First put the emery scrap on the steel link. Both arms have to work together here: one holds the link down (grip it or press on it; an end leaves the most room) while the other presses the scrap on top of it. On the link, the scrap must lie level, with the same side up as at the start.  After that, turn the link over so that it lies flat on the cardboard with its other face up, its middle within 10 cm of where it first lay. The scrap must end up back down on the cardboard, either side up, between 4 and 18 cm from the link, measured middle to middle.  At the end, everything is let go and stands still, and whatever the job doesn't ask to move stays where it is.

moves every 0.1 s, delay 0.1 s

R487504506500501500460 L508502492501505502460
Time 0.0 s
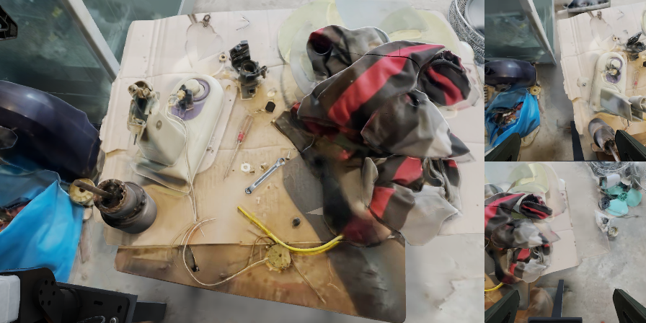C567 R594567292506589546599501485092 L419569321508589545599500483092

R473508511501502500460 L515504484503509505460
R464511515501504500460 L521502478505513507460
R478506508501507500477 L513495483506509506460
R480504508502509500489 L512496484506509506460
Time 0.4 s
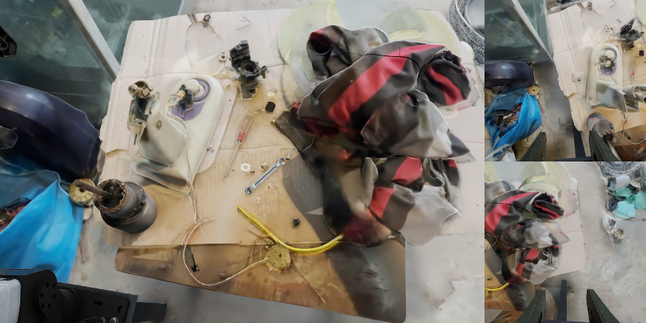C567 R584571296504589545599501490036 L425572317509589545597503474033

R476505511503509499500 L514500483505511507476
R467508514502509499500 L519502479506513508495
R480506510502509500500 L512498486506509506500
R482508512502510500500 L510498485506508506500
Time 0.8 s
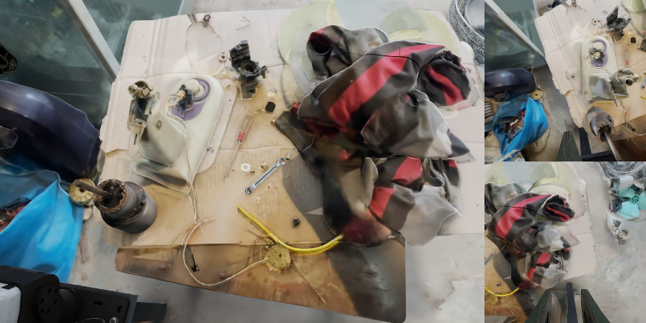C567 R573573299505589546599500487030 L431572310510588547592510462000

R477510514501510499500 L513501484506510507500
R467513517501508499500 L518502480506512508500
R479510514501508499500 L510498487506507506500
R481509514501509499500 L509499487506506505500
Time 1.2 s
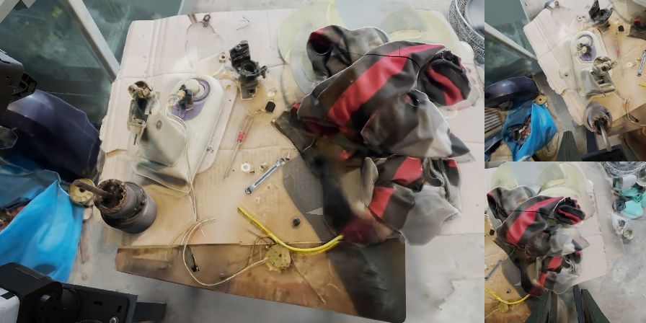C567 R563576303507588546599500484030 L437574304511587549584518449000

R477508515502509499500 L512501485505507506500
R467509519503508500500 L517502481506510507500
R478504516504508500500 L509499487505505505500
R478500517505509500500 L507501488505504505500
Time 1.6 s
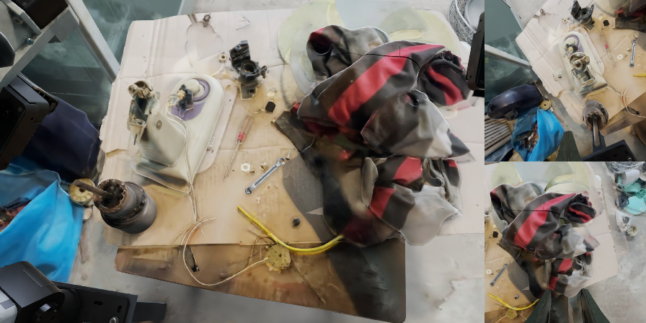C567 R554582307510589544598498481030 L444575298513585550575525438000

R474498519506509500500 L510503487506505505500
R465500523506508500500 L514505484506508506500
R476498519506507501500 L507502491505503504500
R476497519506507501500 L506502494505503504500
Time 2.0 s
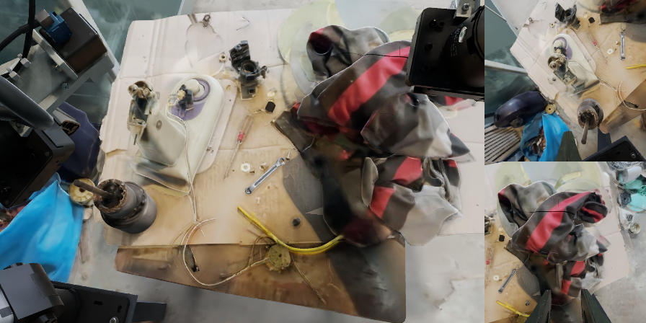C567 R544585310513589543597497477030 L450577293514584552565532431000

R472495521507507501500 L510505493506505505500
R463499523507507501500 L515508490506509507500
R474500518505506500500 L509504495505505504500
R475500518505507500500 L510505499505505504500
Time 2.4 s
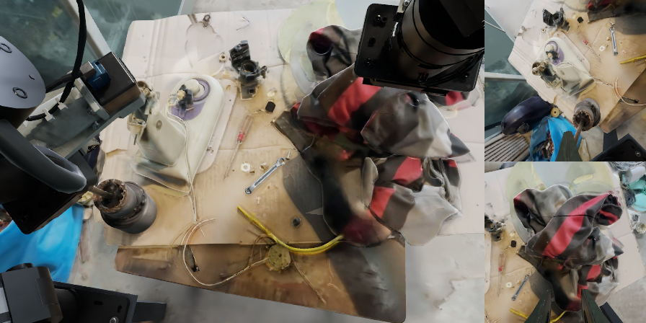C567 R534588315515589544596497474030 L454579289515583553554538425000

R472497520506507501500 L513507500506507504500
R464500521506507500500 L518511498506510506500
R475501515504506500500 L512507500505507506500
R475503516504506500500 L512509502505508506500
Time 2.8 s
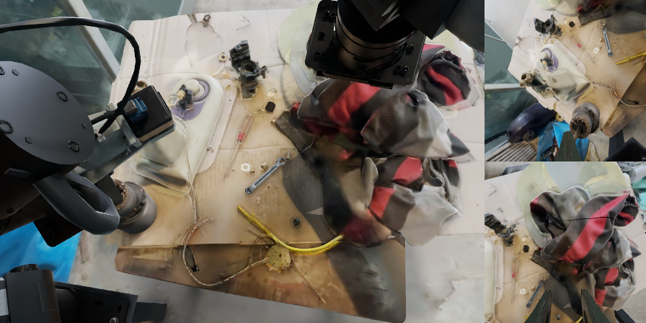C567 R524590320516588545595498470030 L459583287516582555545543422000

R473503519505506500500 L514510503506510506500
R466506523506506500500 L517514502506513508500
R475507515504505500500 L511510502505510507500
R480512516504505500500 L511511505505511507500
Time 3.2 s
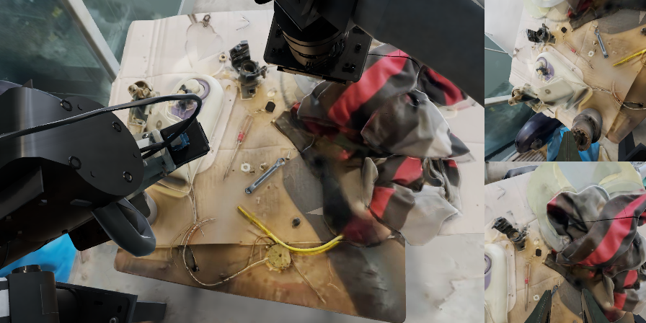C567 R515594325518587545594498467030 L464587287518581556534548419000

R480513519504505500500 L514513507506512507500
R475519523505504500500 L516518507506515509500
R481516516504503499500 L510514505505511508500
R485520515503503500500 L510514506505512508500
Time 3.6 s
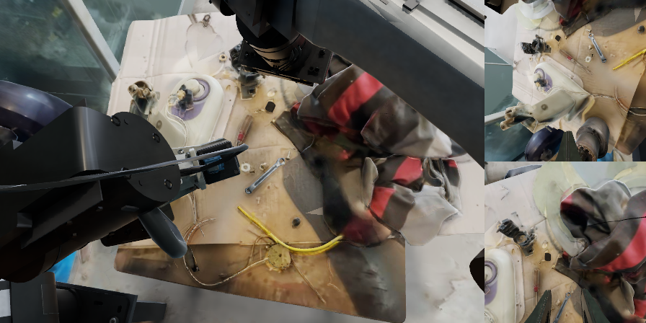C567 R508601329520587545594497465030 L469592289520580557522553418000

R485519520505503501500 L514515508505513507500
R484525524505502501500 L516520510505515509500
R489521518504502500500 L510516506504512509500
R491524516503502499500 L509516507503512509500
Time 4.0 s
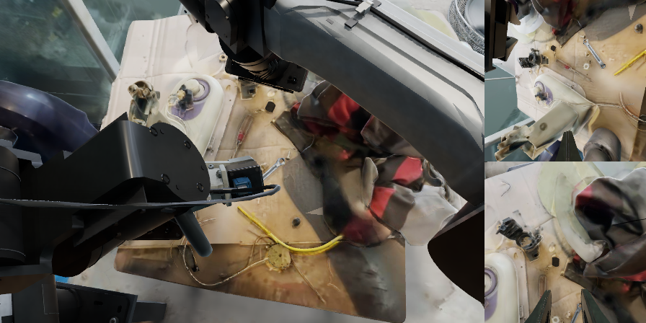C567 R504610333520587545593498464030 L475598290523578558508558419000

R490525518504502500500 L512517510504512508500
R489533520504502500500 L516522512504514509500
R493526515502502499500 L509518508502511508500
R498529509 L509518507502512508500
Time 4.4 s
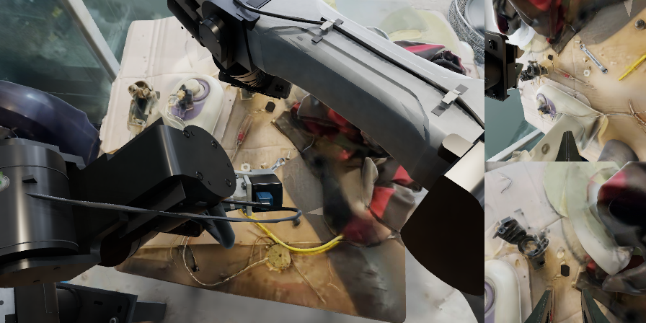C567 R500620338519587546593499464030 L479604293525577558494561421000

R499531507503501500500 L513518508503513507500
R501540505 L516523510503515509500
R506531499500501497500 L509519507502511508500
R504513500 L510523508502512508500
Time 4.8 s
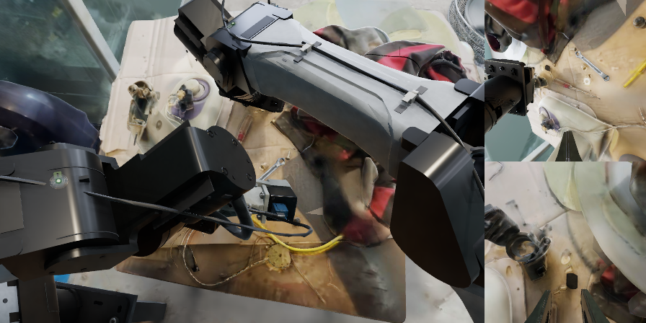C567 R499631339518586547593500464030 L484610295527577558480563425000

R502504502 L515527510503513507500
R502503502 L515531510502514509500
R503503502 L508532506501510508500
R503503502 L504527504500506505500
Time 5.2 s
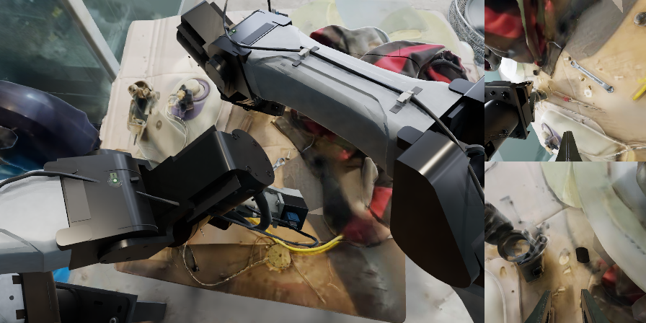C567 R499632339518586547593500464030 L489618298529576558468564431000

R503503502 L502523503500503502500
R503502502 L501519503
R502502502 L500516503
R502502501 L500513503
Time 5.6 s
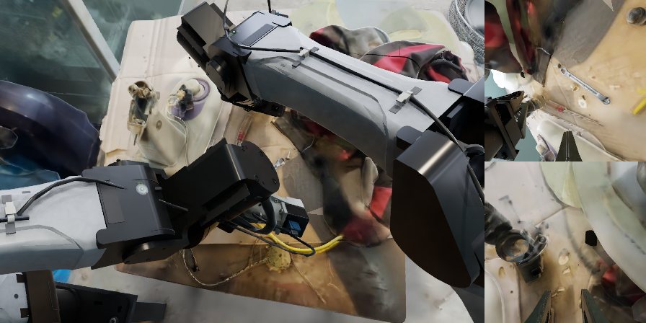C567 R499633339519586547593500464030 L491625299529577557464564433000

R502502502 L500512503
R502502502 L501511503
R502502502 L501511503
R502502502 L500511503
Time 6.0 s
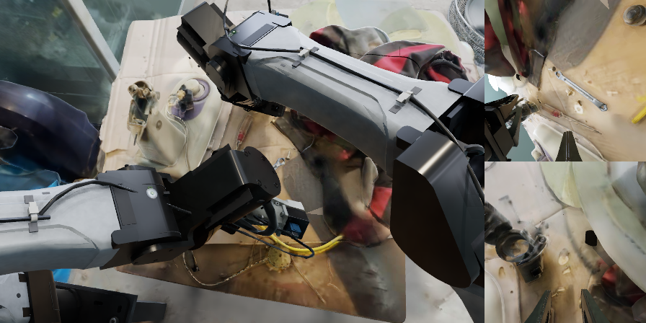C567 R499633339519586547593500464030 L491628299529577557463564433000

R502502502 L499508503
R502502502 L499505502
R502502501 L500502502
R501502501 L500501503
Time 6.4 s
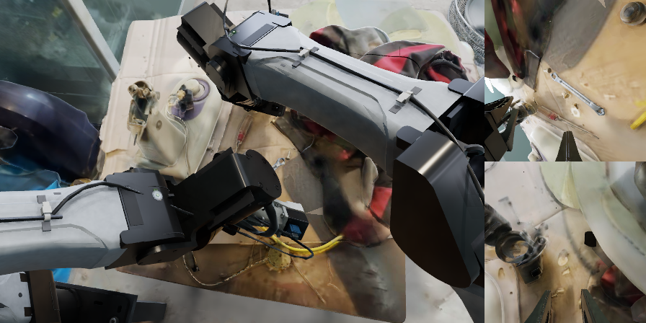C567 R499632339519586548593499464030 L491630299529577557463564433000

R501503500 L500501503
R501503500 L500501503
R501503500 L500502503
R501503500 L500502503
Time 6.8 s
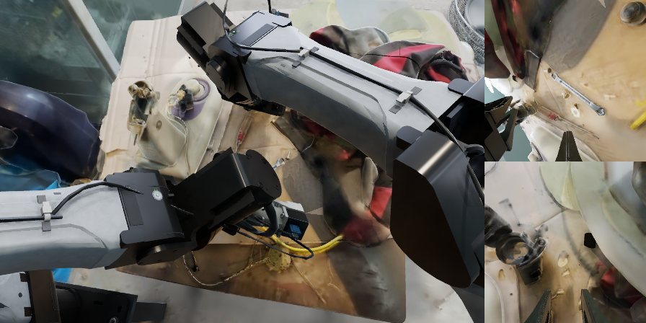C567 R499632340520585548593499463030 L491630299529577557463564433000

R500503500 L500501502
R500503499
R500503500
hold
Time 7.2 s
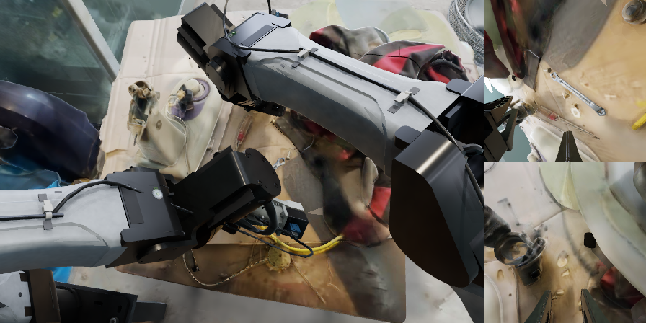C567 R499633340520585548593499463030 L491631299529577557463564432000

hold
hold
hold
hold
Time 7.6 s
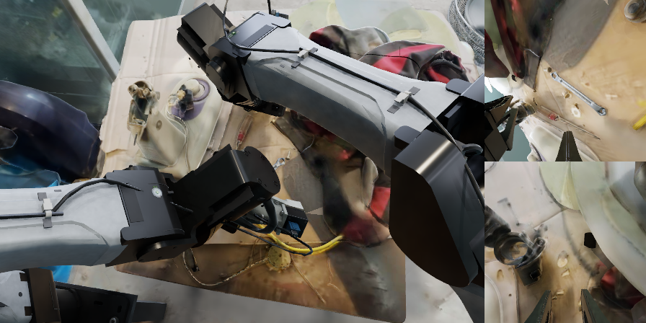C567 R499633340520585548593499463030 L491631300529577557464564432000

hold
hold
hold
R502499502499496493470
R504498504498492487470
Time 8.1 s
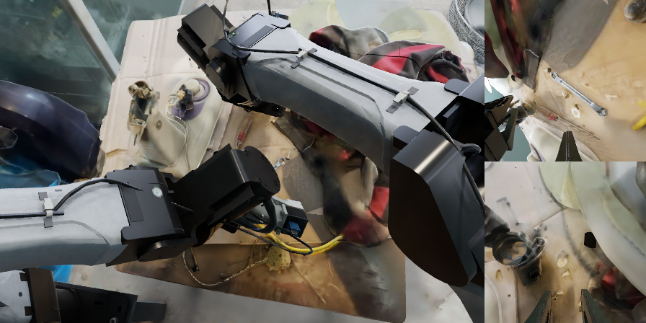C567 R500633340521585548593498463020 L491631300529577557463564432000

R505496507497488482491
R504490511498485481500
R503486512499483481500
R503485512499482480500
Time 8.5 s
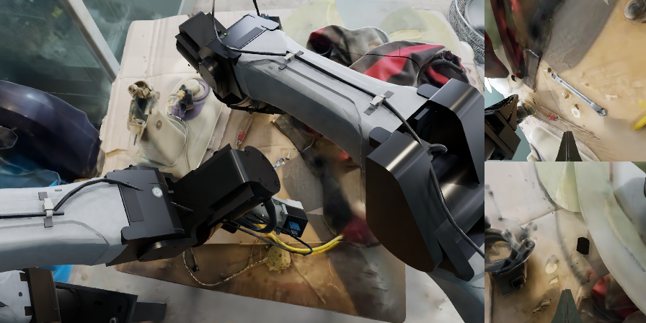C567 R503636341531583545594480472000 L491631300529577557463564432000

R503486510498482479500
R503488510498482478500
R502488509498482478500
R503488509497482478500
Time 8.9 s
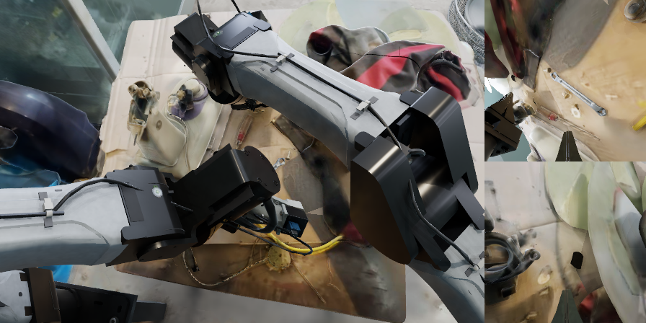C567 R504635344540577549591460488000 L491631300529577557463564432000

R503487509497482478500
R503486509497482478500
R504490508498486481500
R504493506499490485500
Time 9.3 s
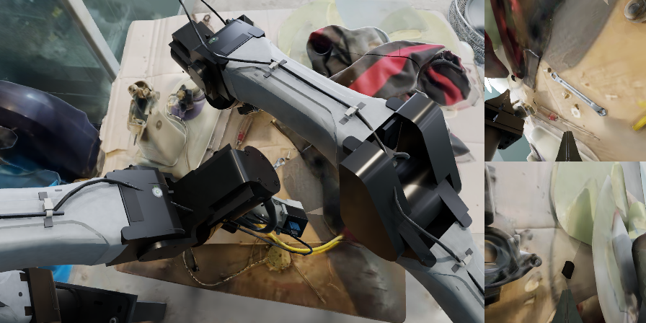C567 R507634346548570553581442504000 L491631300529577557463564432000

R503496505500493489500
R503498505500495491500
R504502503499496491500
R505505502499496491500
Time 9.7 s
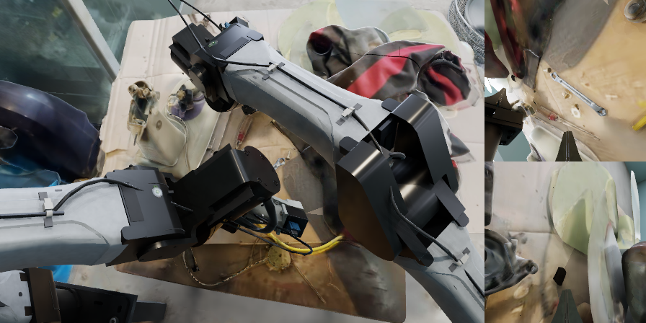C567 R508634347552565556574433509000 L491631300529577557463564432000

R504504502499497492500
R504500501499498494500
R502499500500498496500
R501497500
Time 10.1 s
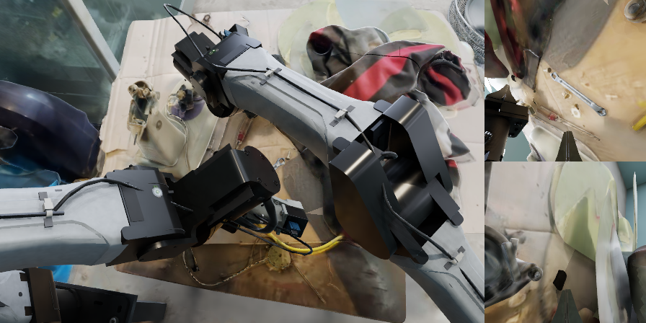C567 R509636348554562557570429510000 L491631300529577557463564432000

R501496500
R500492500
R499491501
R499492501
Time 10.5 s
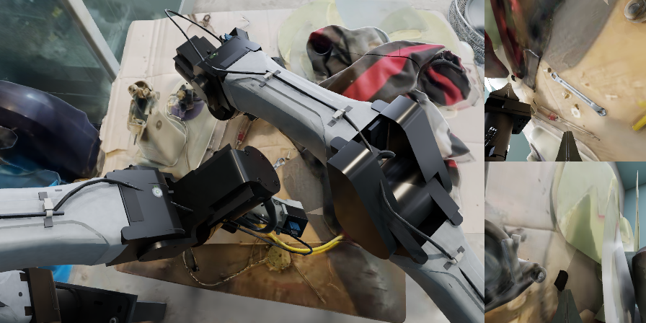C567 R510637348555561557568428511000 L491631300529577557463564432000

R499492501
R499492500
R499492501
R499492501
R499492501
R499492501
R502493503501501500500
R505495506502502501500
R503495506503502501500
R504497506503502501500
R506499508504503502500
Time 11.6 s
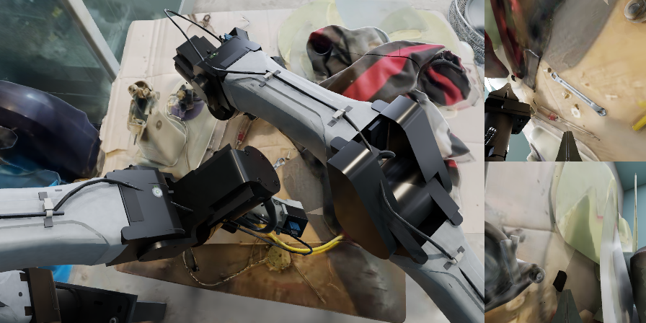C567 R510637348556560557568427511000 L491631300529577557463564432000

R507500509504504502500
R510502508503504501500
R510503508503505501500
R509504508503504501500
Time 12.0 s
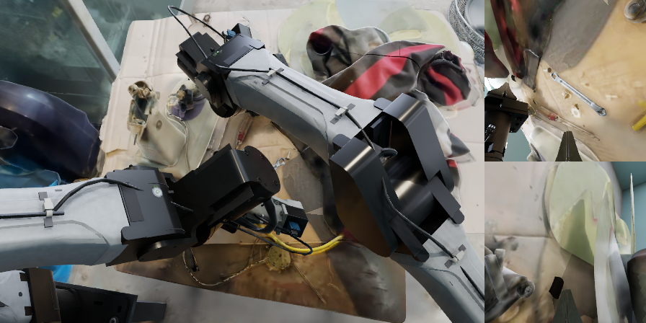C567 R511637350556559558569428508000 L491631300529577557463564432000

R507503507503504502500
R505501505503503502500
R503500504502502502500
R503500503
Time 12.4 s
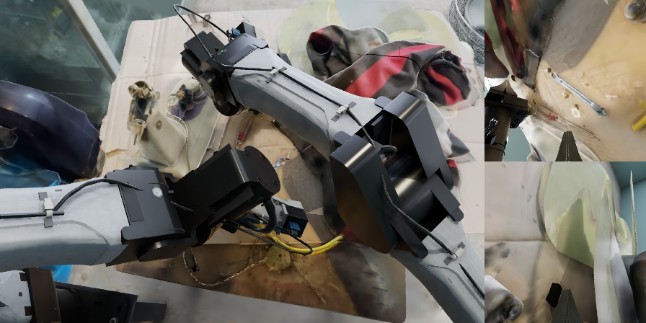C567 R512638351557559558569428505000 L491631300529577557463564432000

R504500502
R503500502
R503500502
R503500502
R504500502
R503500502
R504500502
R504500502
R504500502
R505503502501502500500
R507506503500503500500
R508507503
R509509503500503500500
R509508504500503500500
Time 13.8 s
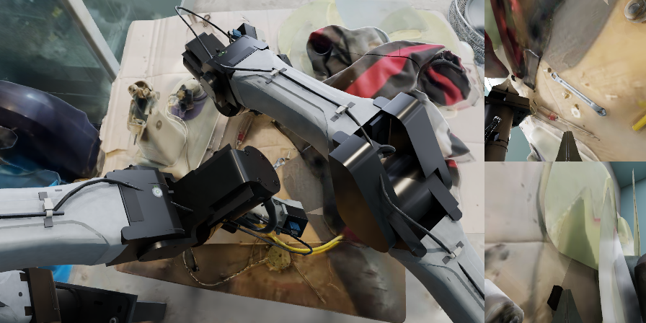C567 R513639351557559557569428505000 L491631300529577557463564432000

R508506503
R508507503
R507507503
R507507502
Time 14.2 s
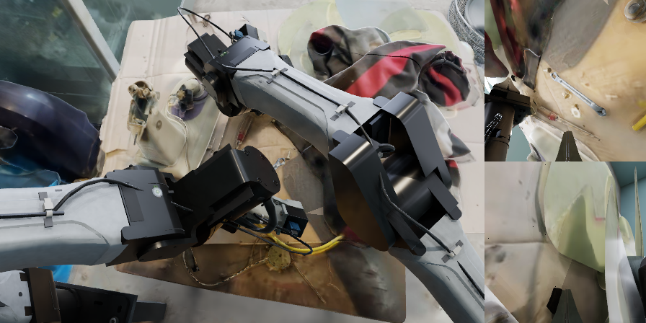C567 R513640352558559557569428505000 L491631300529577557463564432000

R507507501
R507507501
R506507500
R506506501
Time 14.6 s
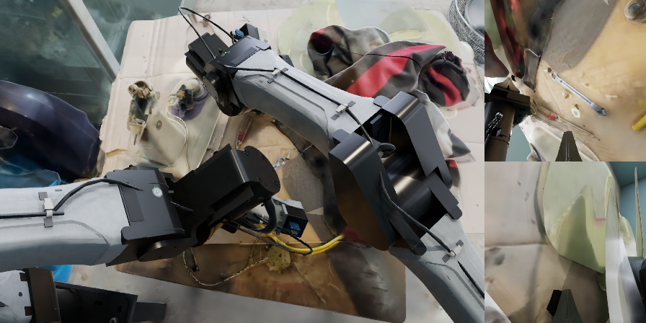C567 R513640352558558557569428504000 L491631300529577557463564432000

R506506501
R506506501
R506506501
R506505501
R506505501
R506505501
R506505501
R506505501
R506505501
R509506501499503499500
R512507500498503498500
R505505499498502501500
R499502498499502503500
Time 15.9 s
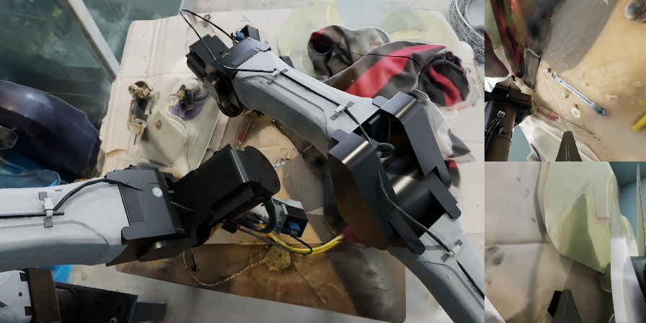C567 R514641352558558557569427504000 L491631300529577557463564432000

R495500496499502505500
R490498495500501508500
R487496496500501510500
R487495495500502511500
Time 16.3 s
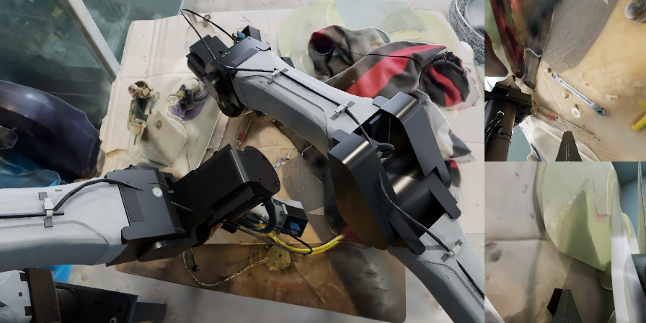C567 R514641351558559556569428504000 L491631300529577557463564432000

R485494494499502514500
R482494493499502516500
R480493492498502518500
R479494491497502519500
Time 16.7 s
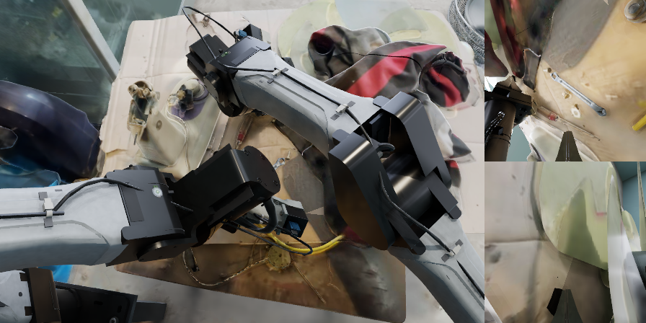C567 R514641351557560555572431501000 L491631300529577557463564432000

R478494490497503520500
R477494489497503520500
R476494488496503521500
R474494488496503521500
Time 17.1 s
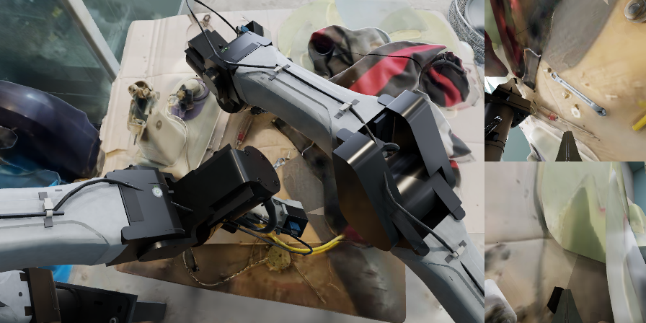C567 R512641350553566553579438498000 L491631300529577557463564432000

R474494487495503521500
R473494487496503521500
R471494486495503522500
R471495484494503521500
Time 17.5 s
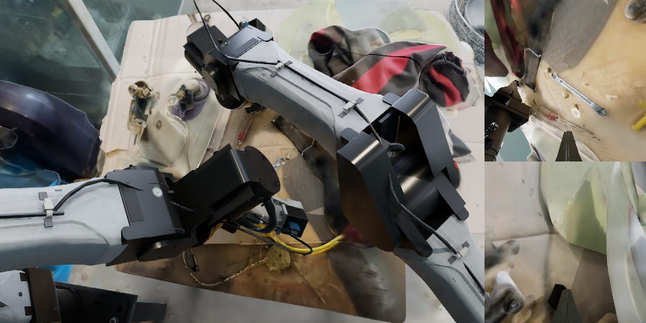C567 R510641349548572550584447495000 L491631300529577557463564432000

R474495486495501518500
R473495487495501518500
R474495484494501517500
R476495485495501516500
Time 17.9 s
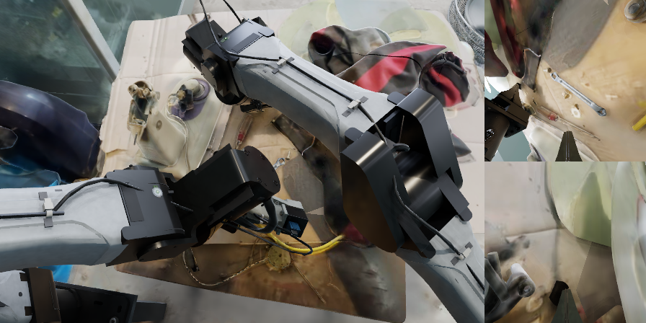C567 R507641347543577548589455493000 L491631300529577557464564432000

R475495485495501516500
R474495483494501516500
R477495484495501513500
R479495486495500512500
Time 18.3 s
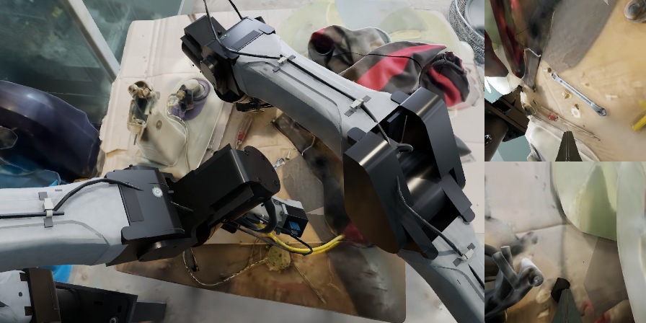C567 R505641346538580546592461491000 L491631300529577557464564432000

R479495487496499511500
R479495487495498510500
R481495487495498509500
R481495487496498509500
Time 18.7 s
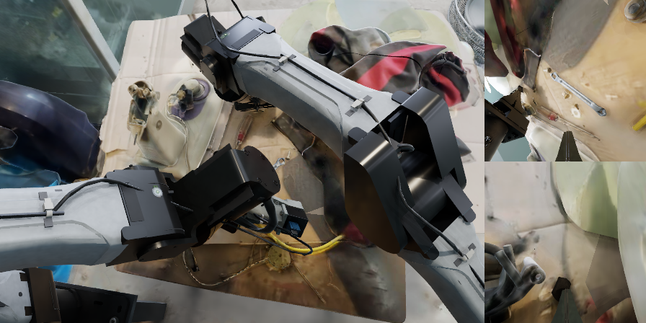C567 R505641346537581545592463490000 L491631300529577557464564432000

R481495488496498509500
R482495487495498509500
R482495487495498508500
R482495487496498508500
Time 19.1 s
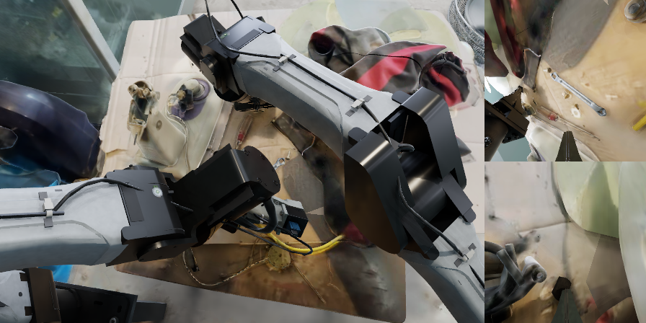C567 R505641346537581545593463490000 L491631300529577557464564432000

R482495488496498509500
R482495488496498508500
R482495487496498508500
R483495488496498508500
R483495488496498508500
R483495488496498508500
R483495488496498508500
R483495488496498508500
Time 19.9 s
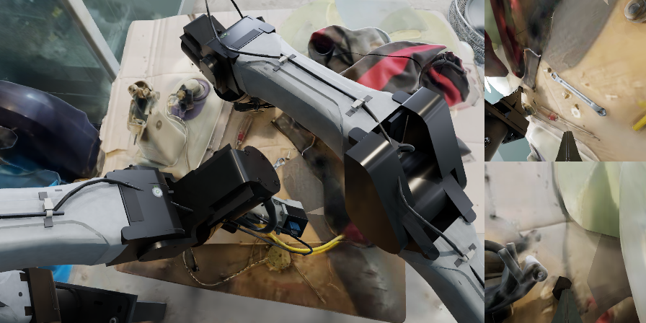C567 R504641345536582545593464491000 L491631300529577557464564432000

R485496489496498507500
R494494495499500504500
R503493502
R508492505
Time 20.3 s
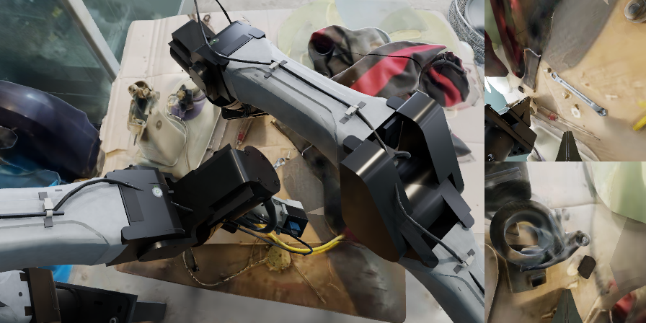C567 R498642341528586541595471496000 L491631300529577557464564432000

R508492506
R508492506
R508492507
R508492507
R508492507
R508492507
R508492507
R507492506
R506478507505508501500
R506463507508514504500
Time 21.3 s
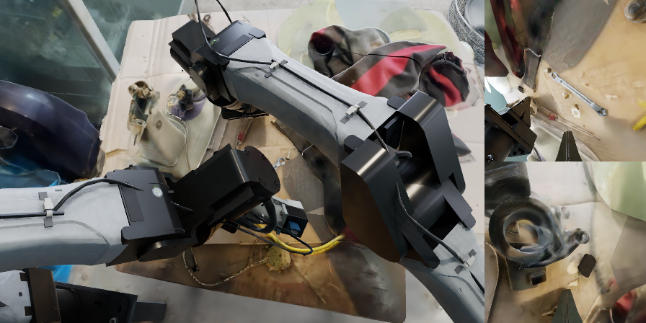C567 R498642340529587540595470495000 L491631300529577557464564432000

R504461512514519508528
R504474514516521509528
R510484510515523507517
R510482509516524507500
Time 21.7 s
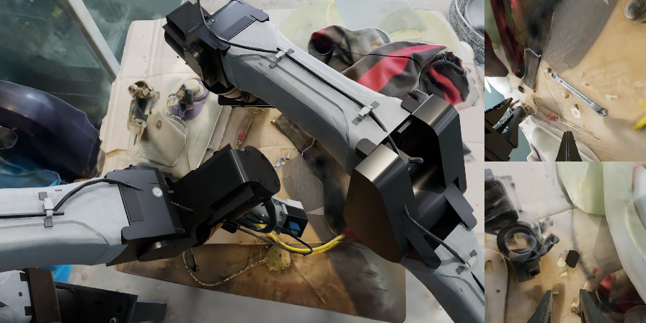C567 R499634340529586542595478478028 L491631300529577557464564432000

R511482509516524507500
R511482509517524507500
R512492510514520505500
R511499512512515503500
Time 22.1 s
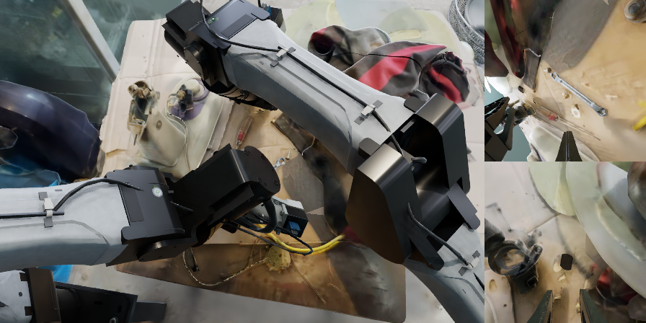C567 R500632341532584544589489456028 L491631300529577557464564432000

R512504513510511501500
R512500511507508499500
R512499511506506498500
R511498512506505498500
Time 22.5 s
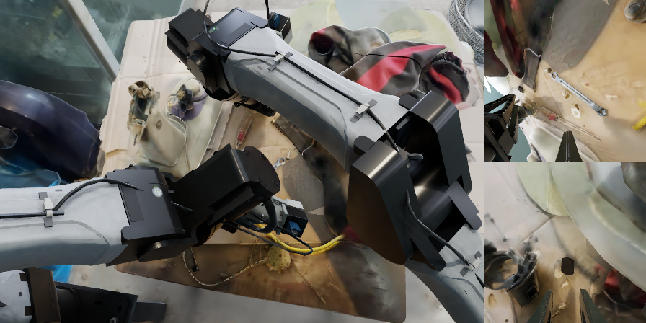C567 R500635342533583546585495448028 L491631300529577557464564432000

R511501512506505498500
R512504512506505498500
R514507511505505497500
R515506511504505497500
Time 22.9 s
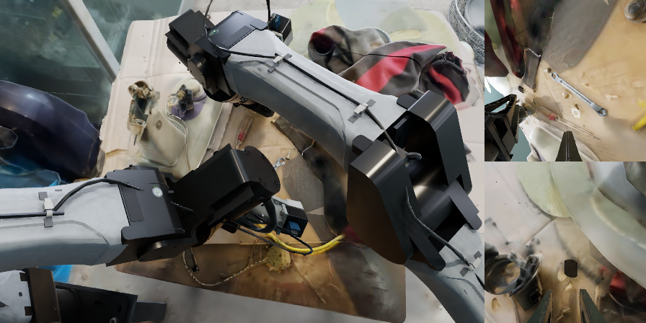C567 R500636343532582547584498446028 L491631300529577557464564432000

R515502512504504497500
R514502512504504497500
R514502510504503496500
R513501509504503496500
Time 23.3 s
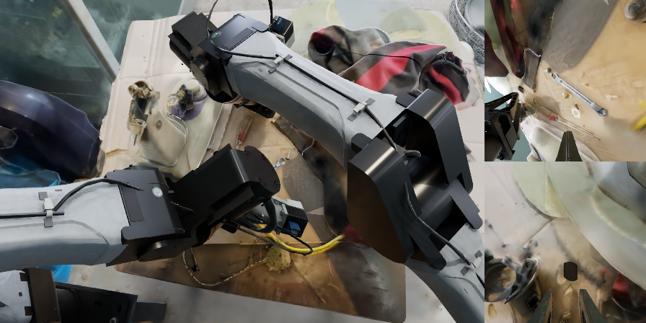C567 R500637343532582547583499445028 L491631300529577557464564432000

R514500509503503496500
R512497510504503497500
R512497510504503497500
R512497510504503497500
R512497510504502497500
R512497510503502497500
